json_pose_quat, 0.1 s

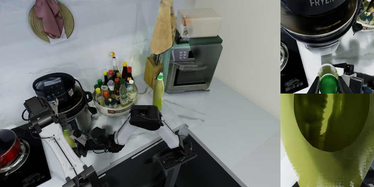R 244 262 128, 45 88 -14, 89 -46 -4, 58. L 255 261 300, 61 -17 -77, -26 -96 0, 31. Camera -370 167 973, 65 -32 -68, -44 -90 0
{"right": {"position": [0.244, 0.262, 0.128], "rotation": [0.353, -0.651, -0.381, -0.553], "gripper": 0.058}, "left": {"position": [0.255, 0.261, 0.300], "rotation": [0.044, 0.934, -0.125, 0.333], "gripper": 0.031}}

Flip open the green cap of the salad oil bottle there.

{"right": {"position": [0.248, 0.260, 0.128], "rotation": [0.346, -0.656, -0.375, -0.556], "gripper": 0.018}, "left": {"position": [0.258, 0.260, 0.303], "rotation": [0.038, 0.951, -0.122, 0.282], "gripper": 0.024}}
